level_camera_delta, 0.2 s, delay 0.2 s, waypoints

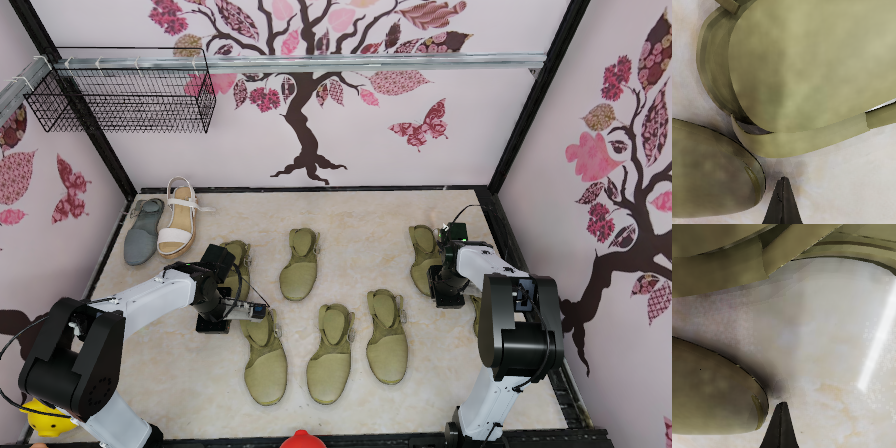R 260 861 472, -2 99 15, 5 15 -99, 0. L -265 860 410, 2 99 14, 1 14 -99, 0. Camera 884, 0 77 64, 100 -1 0

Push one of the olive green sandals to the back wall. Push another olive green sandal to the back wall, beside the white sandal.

R501499497496500498500 L500499499496501499501
